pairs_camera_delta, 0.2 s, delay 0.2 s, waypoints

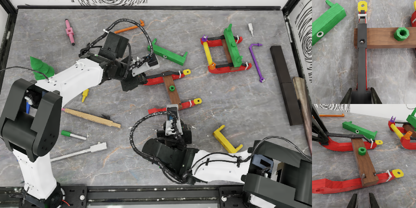R 58 41 822, 3 -72 70, 99 -7 -11, 15. L -43 -89 883, 58 11 81, 27 91 -32, 23. Camera 853, 2 -36 -93

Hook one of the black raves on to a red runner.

R: position x=+0 y=+0 z=+0 rotation rx=+0.0 ry=-0.1 rz=+0.0 grip=+1 | L: position x=-1 y=+2 z=+8 rotation rx=+0.7 ry=+2.8 rz=-1.4 grip=-2
